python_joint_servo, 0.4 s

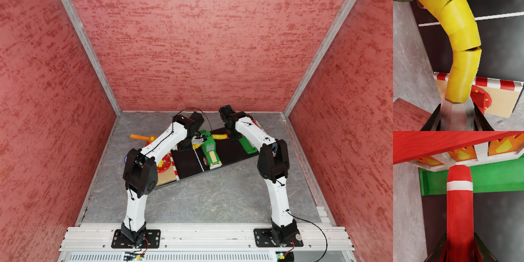R joints 22 132 118 -60 22 96, 499 -168 88, 38 -25 -89, -91 -27 -32, 28. L joints -32 117 108 -74 -19 43, 386 122 138, 28 20 -94, -92 -23 -32, 35. Camera -119 58 886, 63 -1 -78, -1 -100 1
right.servo_j([0.388, 2.305, 2.064, -1.045, 0.381, 1.671])
right.gripper.move(0.028)
left.servo_j([-0.560, 2.041, 1.893, -1.283, -0.323, 0.759])
left.gripper.move(0.035)

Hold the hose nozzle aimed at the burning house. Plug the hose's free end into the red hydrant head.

right.servo_j([0.397, 2.318, 2.068, -1.039, 0.392, 1.689])
right.gripper.move(0.000)
left.servo_j([-0.543, 2.047, 1.880, -1.252, -0.327, 0.797])
left.gripper.move(0.000)
